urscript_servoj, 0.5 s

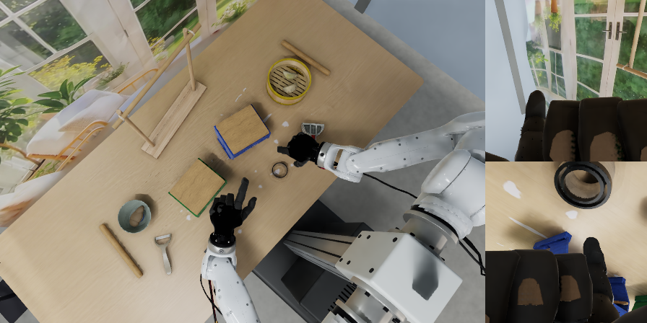R joints -103 -34 46 -119 -73 33 12, 312 -181 49, 2 27 -96, -100 2 -1, 56, tips -21 -121 181, -13 -199 187, 3 -140 115, 13 -136 104, 23 -130 90. L joints 101 -60 -69 -93 81 -32 52, 341 43 212, -1 -93 -38, 71 -27 65, 54, tips -42 120 185, -40 195 187, -9 137 114, 2 136 103, 13 133 91. Camera 287 129 1130, 12 -16 -98, -75 -66 1
servoj([-1.7938, -0.5960, 0.7986, -2.0720, -1.2758, 0.5754, 0.2166]) # right
rq_move(105) # right
set_thumb([-0.021, -0.121, 0.181]) # right
set_index([-0.013, -0.199, 0.187]) # right
set_middle([0.003, -0.140, 0.115]) # right
set_ring([0.013, -0.136, 0.104]) # right
set_little([0.023, -0.130, 0.090]) # right
servoj([1.7621, -1.0541, -1.2125, -1.6247, 1.4093, -0.5511, 0.9079]) # left
rq_move(106) # left
set_thumb([-0.042, 0.120, 0.185]) # left
set_index([-0.040, 0.195, 0.187]) # left
set_middle([-0.009, 0.137, 0.114]) # left
set_ring([0.002, 0.136, 0.103]) # left
set_little([0.013, 0.133, 0.091]) # left

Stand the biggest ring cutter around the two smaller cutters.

servoj([-1.7768, -0.6521, 0.7619, -2.0712, -1.2902, 0.5418, 0.2094]) # right
rq_move(73) # right
set_thumb([-0.027, -0.117, 0.181]) # right
set_index([-0.019, -0.205, 0.187]) # right
rq_move(100) # left
